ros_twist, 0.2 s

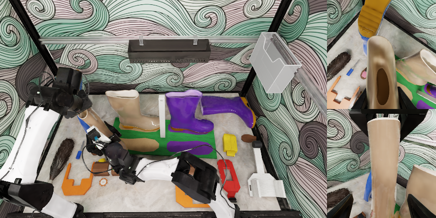R 294 222 254, 79 61 7, 59 -78 23, 82. L 360 279 330, 58 17 -80, 51 -84 19, 40. Camera -127 -56 888, 64 1 -77, 0 -100 -1

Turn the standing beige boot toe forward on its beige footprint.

right_twist: {linear: {x: 0.000, y: 0.001, z: 0.002}, angular: {x: -0.01, y: 0.00, z: 0.00}}
right_gripper: {position: 0.083}
left_twist: {linear: {x: 0.001, y: 0.002, z: 0.002}, angular: {x: 0.01, y: -0.01, z: 0.02}}
left_gripper: {position: 0.000}
